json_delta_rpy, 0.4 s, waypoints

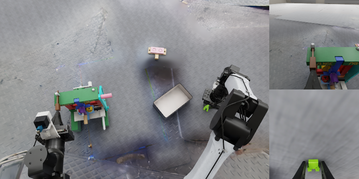R 301 -475 15, -11 9 -99, -68 -73 0, 29. L 381 148 252, 96 -12 -26, -12 -99 -1, 0. Camera 165 -64 875, 34 -10 -93, -29 -96 0

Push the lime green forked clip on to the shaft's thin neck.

{"right": {"position": {"x": 5.2, "y": -4.8, "z": 0.7}, "rotation": {"roll": -0.4, "pitch": -0.4, "yaw": 0.1}, "grip": 0.30}, "left": {"position": {"x": -0.2, "y": 0.0, "z": -0.4}}}
